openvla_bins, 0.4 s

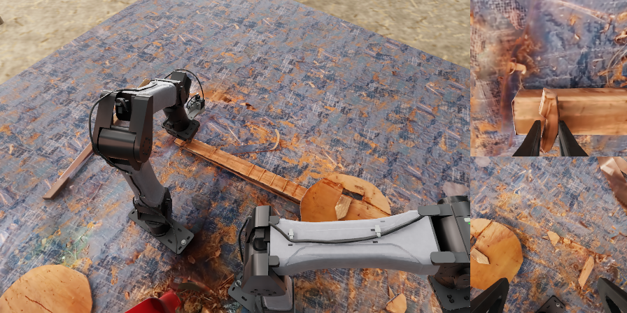R 359 207 530, 43 44 79, 15 82 -55, 92. L -157 -59 1009, 8 45 89, 87 41 -28, 19. Camera 844, 0 -57 -82

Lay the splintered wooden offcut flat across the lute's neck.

128 128 128 128 128 128 255 128 128 128 129 128 128 144
